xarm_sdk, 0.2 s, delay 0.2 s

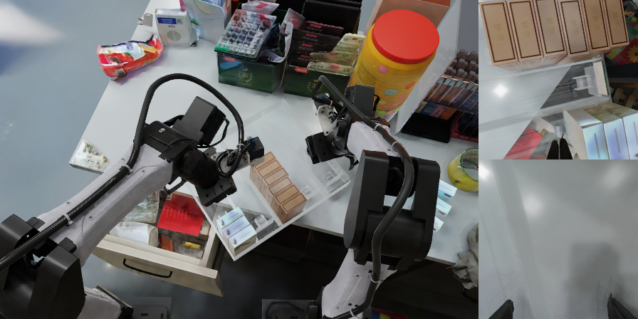R 407 -241 24, 36 12 -92, 34 -94 1, 72. L 252 -18 131, 1 -46 -89, -90 -38 19, 0. Camera -21 -42 860, 42 1 -91, 2 -100 0
right.set_servo_cartesian([406.7, -241.0, 24.1, 179.6, -22.3, 20.1])
right.set_gripper_position(671)
left.set_servo_cartesian([252.1, -18.1, 130.6, 168.1, -24.9, -62.0])
left.set_gripper_position(0)

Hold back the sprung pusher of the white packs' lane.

right.set_servo_cartesian([395.5, -241.9, 4.4, 181.1, -18.6, 19.1])
right.set_gripper_position(680)
left.set_servo_cartesian([230.7, -1.8, 101.0, 170.1, -26.3, -62.3])
